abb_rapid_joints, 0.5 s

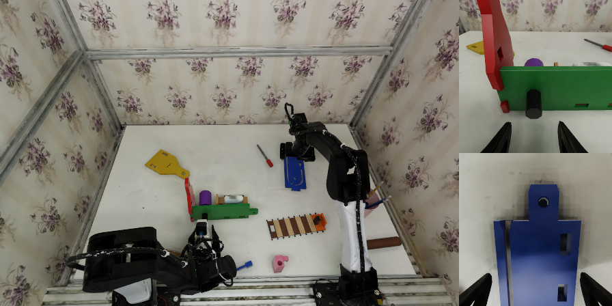R joints 7 140 117 -54 4 15, 525 -238 24, 26 -3 -96, -12 -99 0, 94. L joints -78 88 14 20 -72 -55, 199 135 55, 97 3 -25, 3 -100 1, 49. Camera -149 59 875, 64 -2 -77, -2 -100 0
T_ROB_R: MoveAbsJ [7.4,139.6,116.9,-53.6,3.9,14.9], vmax, fine, tool0;
T_ROB_R: g_MoveTo 93.8;
T_ROB_L: MoveAbsJ [-78.2,88.2,13.8,19.7,-71.9,-54.7], vmax, fine, tool0;
T_ROB_L: g_MoveTo 49.3;

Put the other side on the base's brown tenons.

T_ROB_R: MoveAbsJ [7.3,140.4,116.5,-52.9,3.9,14.9], vmax, fine, tool0;
T_ROB_R: g_MoveTo 92.0;
T_ROB_L: g_MoveTo 50.0;
